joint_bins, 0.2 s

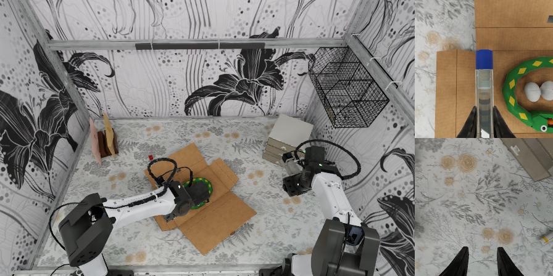R joints -14 80 56 -48 -10 -30, 294 -351 107, 34 10 -94, 31 -95 1, 33. L joints -55 101 69 -57 -28 -92, 241 98 72, 40 29 -87, 59 -81 0, 19. Camera -117 -38 910, 63 0 -78, -1 -100 0

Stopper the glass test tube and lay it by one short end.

120 129 123 139 136 148 94 127 128 128 127 127 127 0
